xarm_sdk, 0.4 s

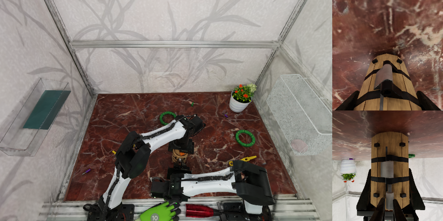R 194 -7 111, 90 -15 -42, 17 99 1, 10. L 261 -17 75, 0 1 -100, -14 -99 -1, 78. Camera -124 66 885, 63 -1 -78, -1 -100 1
right.set_servo_cartesian([194.3, -7.5, 111.1, 178.3, 65.3, 168.8])
right.set_gripper_position(93)
left.set_servo_cartesian([260.6, -16.5, 75.1, -179.6, 0.0, -8.0])
left.set_gripper_position(717)

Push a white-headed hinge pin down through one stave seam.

right.set_servo_cartesian([191.4, -7.8, 95.4, 178.4, 62.9, 168.7])
right.set_gripper_position(33)
left.set_servo_cartesian([258.2, -16.7, 75.1, -179.9, 0.7, -8.1])
left.set_gripper_position(657)
